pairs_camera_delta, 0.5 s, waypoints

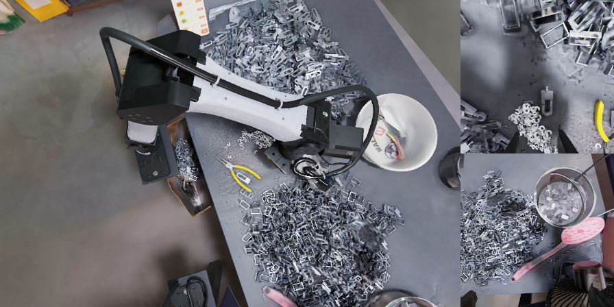R 205 304 390, 42 4 91, 28 94 -18, 92. L 129 2 702, 1 19 98, -72 68 -13, 30. Camera 750, 0 -20 -98

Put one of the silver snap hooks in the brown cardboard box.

L: position x=-2 y=+21 z=+43 rotation rx=-0.2 ry=-0.4 rz=-1.2 grip=-1
